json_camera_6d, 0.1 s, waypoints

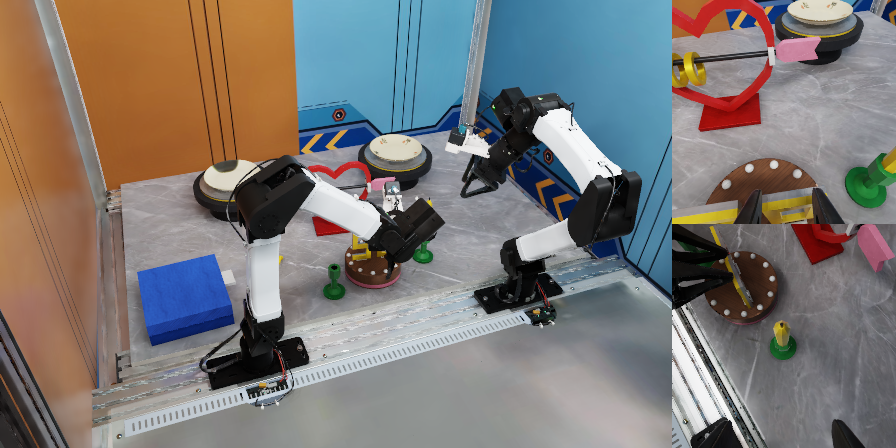R 291 -86 1272, -57 57 60, 23 -58 78, 60. L 114 6 1292, -6 -22 97, 100 -1 6, 32. Camera 920, 0 -80 -60
{"right": {"position": [0.291, -0.086, 1.272], "rotation": [-0.790, -0.579, -0.199, 0.232, -0.584, 0.777], "gripper": 0.060}, "left": {"position": [0.114, 0.006, 1.292], "rotation": [0.001, -0.976, -0.216, 0.998, -0.012, 0.056], "gripper": 0.032}}

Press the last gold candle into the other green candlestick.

{"right": {"position": [0.291, -0.086, 1.272], "rotation": [-0.789, -0.579, -0.205, 0.232, -0.589, 0.774], "gripper": 0.060}, "left": {"position": [0.050, 0.000, 1.280], "rotation": [0.024, -0.983, -0.182, 1.000, 0.025, -0.003], "gripper": 0.032}}
